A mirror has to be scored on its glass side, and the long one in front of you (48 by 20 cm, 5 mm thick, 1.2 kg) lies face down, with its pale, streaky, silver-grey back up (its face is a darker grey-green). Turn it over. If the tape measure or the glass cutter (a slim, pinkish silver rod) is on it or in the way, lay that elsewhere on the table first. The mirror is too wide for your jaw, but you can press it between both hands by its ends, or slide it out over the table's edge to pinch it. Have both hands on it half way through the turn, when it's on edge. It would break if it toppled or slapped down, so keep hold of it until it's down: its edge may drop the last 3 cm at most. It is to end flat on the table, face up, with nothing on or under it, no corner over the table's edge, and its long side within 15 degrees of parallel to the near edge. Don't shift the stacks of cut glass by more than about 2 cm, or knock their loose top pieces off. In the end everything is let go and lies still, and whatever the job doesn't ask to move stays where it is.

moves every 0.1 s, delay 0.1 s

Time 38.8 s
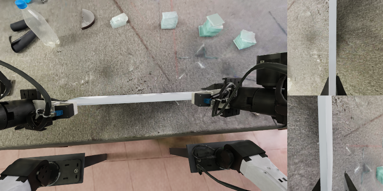C569 R550600291460581543497452588027 L443600283538582543505545411006

R498506495497497503485 L501497501
R496507495497497503485 L501497501
R496506495498498503480 L502497501
R496505497498499503487 L502497501
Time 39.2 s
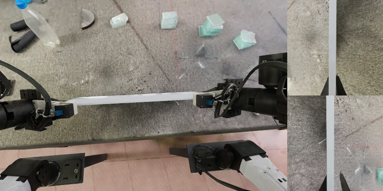C569 R550600290459581541495453588010 L443600283538582543505544411006

R496504498498499503494 L502498501
R496504498498499503494 L502498501
R496504498499499503494 L502498501
R496501497499499503494 L502498501
R497499495498499503494 L502498501
R497498495498499503494 L502498501
R496498495498499503494 L502498501
R496498496498499503494 L502498501
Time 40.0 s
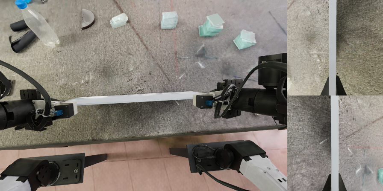C569 R550600290459581541495454588006 L443600283538582543505544411006

R496498497499499503494 L502498501
R496498497499499503494 L501498501
R496498497499499503494 L501498501
R496498497499499503494 L502498501
R496498498499499503494 L502498501
R496498498499499503494 L502498501
R496498498499499503494 L501498501
R496498498499499503494 L501498501
R496498498499499503494 L502498501
R496498498499499503494 L502498501
R496498498 L501498501
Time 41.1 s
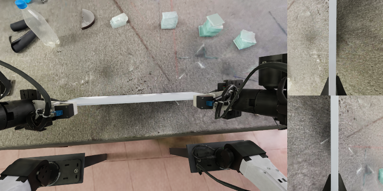C569 R550600289459582540495454589006 L443600283538582543505544411006

R496498499 L501498502
R496498499 L502498502
R496498499 L502498501
R496498499 L501498501
R496498499 L501498501
R496498499 L501498501
R496498499 L502498501
R496498499 L502498501
R496498499 L501498501
R497498499 L501498502
R497498499 L501498502
R497498500 L502498501
R497498500 L502498501
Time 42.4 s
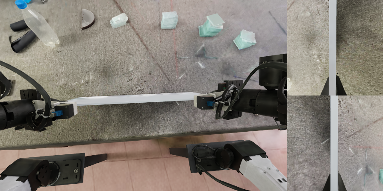C569 R550601289458582540495455589006 L443600283538582543505545411006

R497498500 L502498501
R496490500496498503508 L502490501496500497508
R496483500492497505500 L503482501492501494500
R495479502488496508500 L504479501488503490500
R495480505487495510500 L504480502488504486500
